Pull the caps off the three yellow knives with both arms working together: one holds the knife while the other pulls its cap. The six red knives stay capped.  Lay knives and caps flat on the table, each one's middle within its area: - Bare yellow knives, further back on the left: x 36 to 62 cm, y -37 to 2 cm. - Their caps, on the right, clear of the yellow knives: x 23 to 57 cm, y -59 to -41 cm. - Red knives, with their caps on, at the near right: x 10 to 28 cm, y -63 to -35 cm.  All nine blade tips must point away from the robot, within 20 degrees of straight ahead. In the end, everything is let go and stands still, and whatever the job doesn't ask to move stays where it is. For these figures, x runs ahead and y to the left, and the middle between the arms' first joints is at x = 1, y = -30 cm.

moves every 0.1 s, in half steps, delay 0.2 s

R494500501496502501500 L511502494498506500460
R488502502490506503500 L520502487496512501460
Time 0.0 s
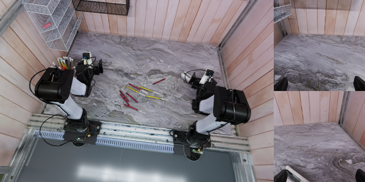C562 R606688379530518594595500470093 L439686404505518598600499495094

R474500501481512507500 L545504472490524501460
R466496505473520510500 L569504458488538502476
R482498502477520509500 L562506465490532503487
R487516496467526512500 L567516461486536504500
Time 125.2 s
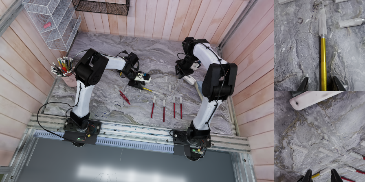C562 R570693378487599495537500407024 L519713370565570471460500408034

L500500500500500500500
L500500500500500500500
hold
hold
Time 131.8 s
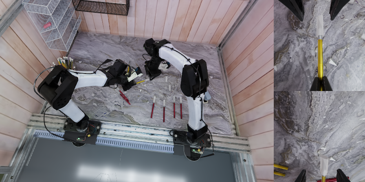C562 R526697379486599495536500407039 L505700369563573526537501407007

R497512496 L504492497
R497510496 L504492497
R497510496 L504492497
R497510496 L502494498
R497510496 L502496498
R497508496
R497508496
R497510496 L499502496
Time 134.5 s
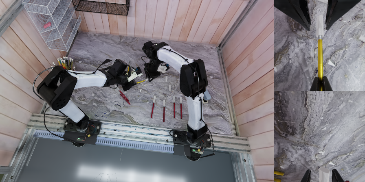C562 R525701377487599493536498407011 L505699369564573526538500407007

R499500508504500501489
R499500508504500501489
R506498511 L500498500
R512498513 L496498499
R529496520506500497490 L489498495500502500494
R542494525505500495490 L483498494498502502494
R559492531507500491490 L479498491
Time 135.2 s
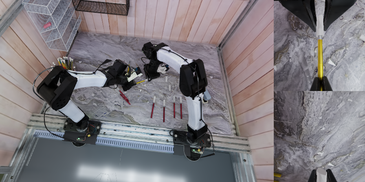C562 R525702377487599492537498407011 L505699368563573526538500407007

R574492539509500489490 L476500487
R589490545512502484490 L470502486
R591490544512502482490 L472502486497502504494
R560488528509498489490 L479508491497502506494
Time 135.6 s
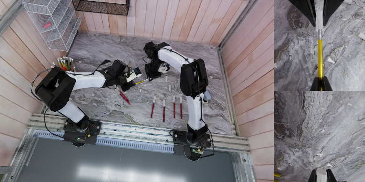C562 R531702380488599493536498407011 L503698367564572526537500407007

R541486517507494491490 L477514493497500506494
R530484510505494493490 L475516493497500508494
R530484510505496495490 L473516496497498508494
R532484512503498496490 L477512497497498506494
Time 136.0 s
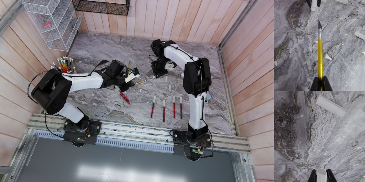C562 R538702384493600496536499407011 L501698366565572525536500407007

R532482510503498496490 L477514497497498506494
R530482510503498496490 L477516497497498506494
R528482510503498496490 L477514497497498508494
R525482509 L478514499497498508494
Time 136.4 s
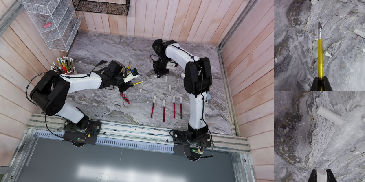C562 R541702385494600496536498407011 L500697365564572525536500407007

R521482509 L482514498497498506494
R517480508 L482514500497498506494
R513480506 L484514500497498506494
R511482507 L484512500497498506494
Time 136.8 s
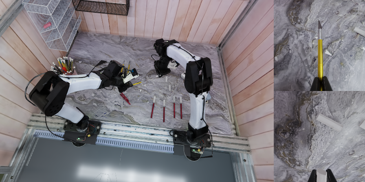C562 R543702385495600496536498407011 L499698365564573525536500407007

R511482507 L484512500497498506494
R511482507 L484512500497498506494
R511482507 L486512500497498506494
R511480507 L486512502497498506494
R511482507 L486512502499498506494
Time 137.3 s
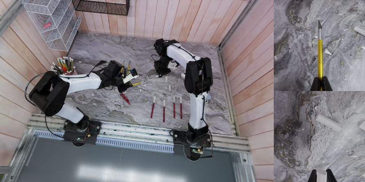C562 R543702385496600496536498407011 L499698365564573524535500406007

R511482507 L486512502499498506494
R511482507 L486512502499498506494
R511480507 L486512502499498506494
R511480507 L486512502499498506494
R509482507 L486510502497498504494
R507482507 L488510502
R507482507 L494508499
R507482507 L498506498
R505482507 L498506498
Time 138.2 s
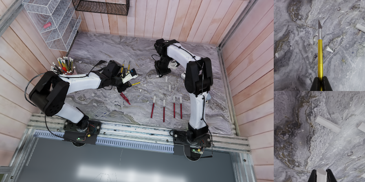C562 R544702385496600496537498407011 L498699365563574524536500407007

R505484507 L498506498
R503486504 L498504498
R502488502 L498506498
R502488502 L498506498
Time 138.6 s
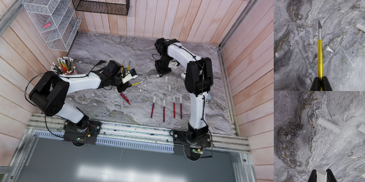C562 R544701386496600497537498407011 L498699365563574524536500407007

R502488502 L498504498
R500488502 L498504498
R500488502 L500504498
R502490500504494501490 L495506505500494502494
R504490497504488501490 L489506512500488502494
R505494491503476504490 L478506529500476502494
R508496485503466504490 L470504548502462500494
R510496481501456506490 L462502564502450498494
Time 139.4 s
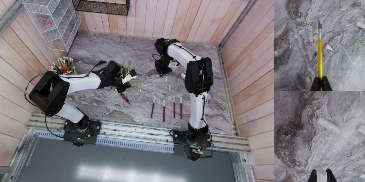C562 R545702385496600496541498409011 L496700365561575525538500408007

R507494479503450508490 L459502568504446497494
R503492479503446510490 L457500572504442497494
R503492477501446510490 L457502574504442497494
R501494480501444510490 L455504575504440497494
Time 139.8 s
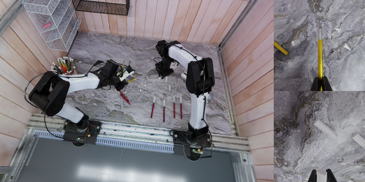C562 R547703382497600493560496420011 L490700373554575538557500418007

R501496480501444510490 L454510575504440497494
R501496478501444510490 L454510575504438497494
R501496478502444512490 L454506577504438497494
R501494478500444512490 L452502579506438497494
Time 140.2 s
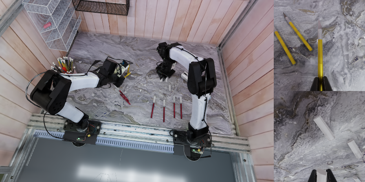C562 R548704378498599490579496439011 L484702382543575551576501435007

R503496477499444510490 L453494583508438497494
R503496477499444510490 L455490587510436497494
R504498473499444508490 L455490585510436497494
R503502477499450508490 L458498576510442497494
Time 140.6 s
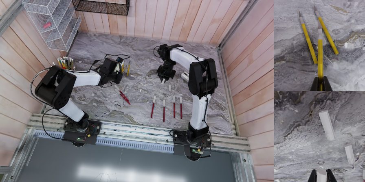C562 R550706375498599487592497462011 L477704391527575560591501458007

R501506480499456508490 L459504568510446497494
R498520488501468508490 L469518553510460499494
R497528492503478506490 L477524541508470499494
R496524499505486505490 L486520530508480499494
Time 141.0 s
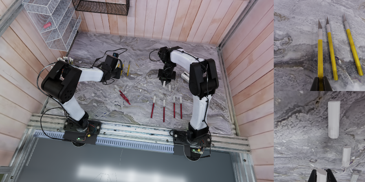C562 R551708371499599484599498483011 L472707398513575565598502479007

R494524501505492505490 L489516526508484497494
R494524503504496503490 L493516521508488499494
R494526501 L490520517508488499494
R496526501 L489526512504490501494
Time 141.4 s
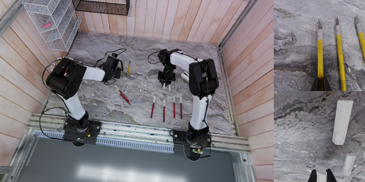C562 R551711371499599485599499488011 L472710401511574567599501483007

R496526499 L489524510504490501494
R496530497 L489522512504490501494
R497532494 L489522510504490499494
R497530492 L489518510504490501494
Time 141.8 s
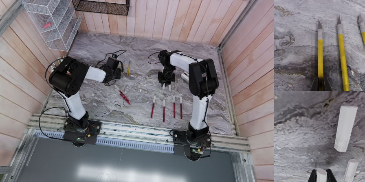C562 R550713372498599487599500488011 L472713401510573567599501483007

R497526492 L489514510504490501494
R497520492 L489512508502490502494
R497518492 L489512506500492502494
R497518490 L488512504500492502494
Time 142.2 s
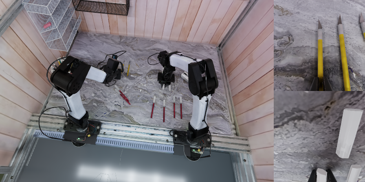C562 R550714372498599487599500488011 L472714402511572568599501484007

R497518490 L488512504500492502494
R499518490 L488512504500492502494
R499518490 L488512504500492502494
R499518490 L488512504500492502494
R499518490 L488512504500492502494
R499518490 L490512499498494502494
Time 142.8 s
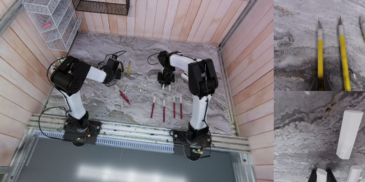C562 R550714372498599487599501488011 L472714402510572569599501485007

R497516490 L492512497496496503494
R499516492 L493512495496498503494
R499516492 L493512495497498504494
R499516492 L493512493497498504494
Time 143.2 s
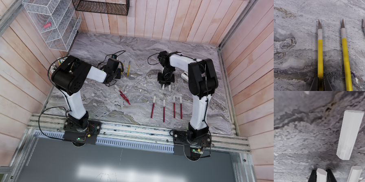C562 R550715372498599487599501488011 L471713403509571570599500487007

R499516490 L493512493495498505494
R499516490 L493512493494498503494
R499516492 L495512493494498503494
R499516492 L495512493494498503494
R499516492 L495512493494500503494
R499516490 L495512493495500505494
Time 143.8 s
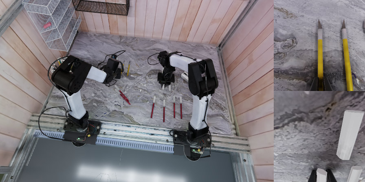C562 R550715372498599487599501488011 L471713403509570570599500487007

R499516490 L495512493495500505494
R499516492 L495512493495500505494
R499516492 L495512493495500505494
R499516492 L495512493495500505494
R499516490 L495512493494500503494
R499508490 L495506493494500503494
R499502492 L495498493
R499500492496500501514 L495498493494500503514
R499498492496500501507 L495496493494500503508
R499496492496500501512 L497492492496500503512
R499492492496500501505 L497490494496500503505
R497484492 L497480494
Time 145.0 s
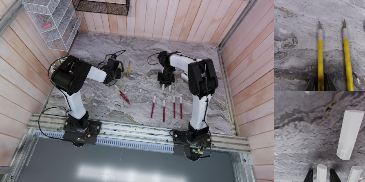C562 R550715372498599487599500488020 L471714403508571570599501488017

R497474494 L501474494
R493454495498498502500 L501452496
R490434497 L504430499
R466428486504486503500 L499406510499504496500
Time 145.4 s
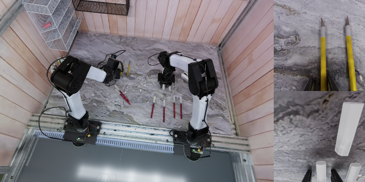C562 R551714371499599485599499488024 L469713401505574567599503488021

R446430471506478503500 L492390517499506496500
R425442455508468503500 L477394521492508497500
R419456452508466503500 L468406514484514498500
R427468455508468503500 L465422507478516501500
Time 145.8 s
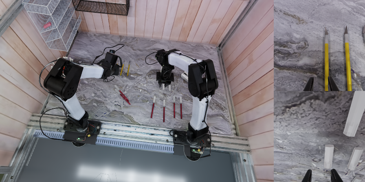C562 R544707367500599485600499498024 L466701404505575566599503490021

R431476455508468503511 L466428501474520501500
R431478453508468503511 L469428496474522501500
R430476457511468505506 L469428496476522499500
R426476459513468506500 L479446493480520499500
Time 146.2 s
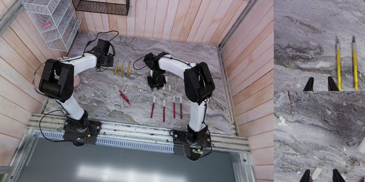C562 R532706359503599487599499516034 L458690408505582557599503487021

R426476459513468508500 L488464487482518498500
R428476461511470509500 L498478486484518498500
R426476461511468509500 L505484491490514497500
R423474464512468511500 L510480497496512497500
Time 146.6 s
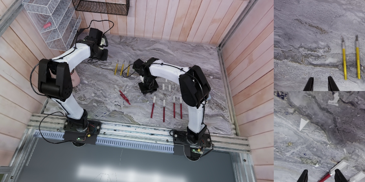C562 R521706351505599490594499534034 L453684408506587549598503483021

R419474468512468511500 L512480500501510496500
R417476471512470511500 L513480504503508496500
R424482474510472511500 L513478506505508495500
R434494475507476507500 L513478508505506495500
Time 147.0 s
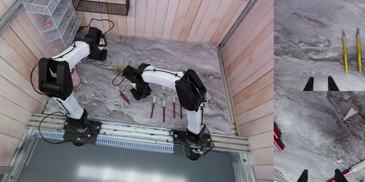C562 R509704344503600495586500550034 L452685407506589545598503480021

R447498481507480505500 L513478508505506495500
R454502488505484505500 L513476508505506495500
R460504491505488505500 L513476510507506495500
R465506495505490505500 L513476510507506495500
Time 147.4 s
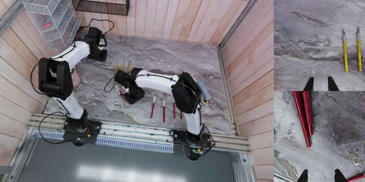C562 R502704339503600497580500560034 L452685406506589545598503480021

R469506496505492505500 L513476510507506495500
R469504498505492505500 L513476510507506493500
R474500499503494506500 L513476510507506493500
R478504503503496506500 L513476510507506495500
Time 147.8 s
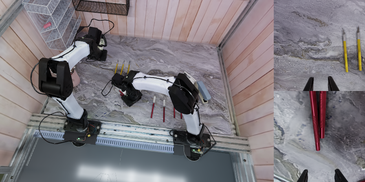C562 R499706338503600497577499564034 L452685406506589545598503480021

R480506503503498508500 L513476510507506495500
R482508502503498506500 L513476510507506495500
R486506500 L513476510507506495500
R492506497 L513476510507506495500
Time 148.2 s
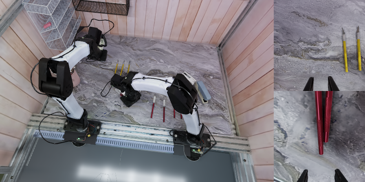C562 R498707338501600499577500564034 L452685406506589545598503480021

R494504497 L513476510507506495500
R494504497 L512476511507506495500
R494504497 L509480509505504495500
R494504497 L507486505
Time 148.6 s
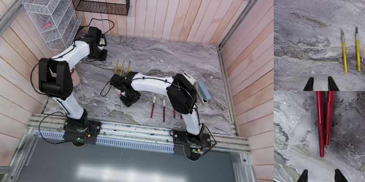C562 R497708338501600499577500564034 L453683407508589545598502479021

R494504497 L504490503
R494504497 L504492501
R494504497 L502492502
R494502497 L502492502
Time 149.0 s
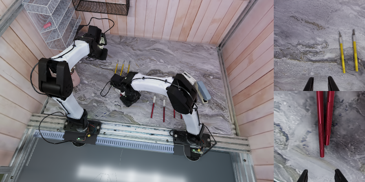C562 R497708338501600499576500565034 L453683407509588546598501478021

R494502497 L502492502
R494502497 L502492502
R494502497 L502492502
R496502497 L502492502
R496500497 L502492502
L502492502
L500492502
L502492502
L502492502
L500492502
L500492502
L500492502
L500492502
L500492502
L500492502
R495506505500498502494 L500494502
R489510510500498502494 L500494502
R485512512 L500494502
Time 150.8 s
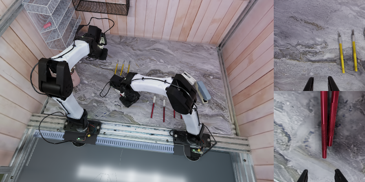C562 R496708338500600499576500565033 L454683407510588546597501478021

R489510512 L500494502
R484504514 L500496502
R482498517503498504500
R478500519
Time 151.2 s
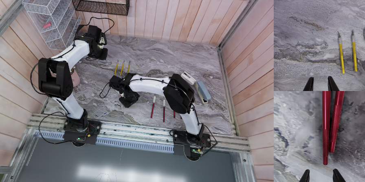C562 R496711338502600498575500566029 L454682407510588546597501478021

R480502519501496504500
R486502516
R492498513
R491494509
